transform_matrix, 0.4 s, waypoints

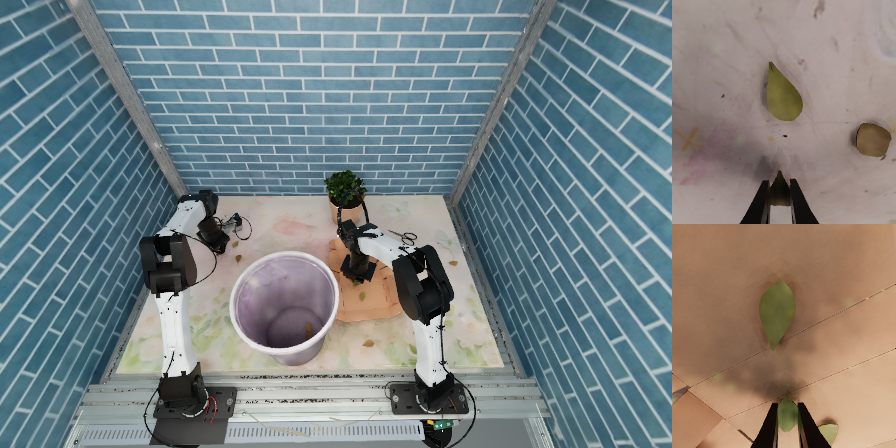R 343 -134 23, -1 0 -100, -39 -92 1, 13. L 467 352 25, 0 0 -100, -63 -78 0, 13. Camera -125 -45 883, 64 -2 -77, -1 -100 2
right matrix: 0.921 -0.388 -0.010 0.343 -0.388 -0.921 -0.004 -0.134 -0.007 0.007 -1.000 0.023; gripper: 0.013
left matrix: 0.777 -0.630 0.000 0.467 -0.630 -0.777 0.002 0.352 -0.001 -0.001 -1.000 0.025; gripper: 0.013

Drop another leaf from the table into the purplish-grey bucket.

right matrix: 0.924 -0.383 -0.006 0.344 -0.383 -0.924 0.000 -0.134 -0.005 0.003 -1.000 0.043; gripper: 0.000
left matrix: 0.779 -0.627 -0.002 0.466 -0.627 -0.779 0.008 0.354 -0.007 -0.005 -1.000 0.036; gripper: 0.000
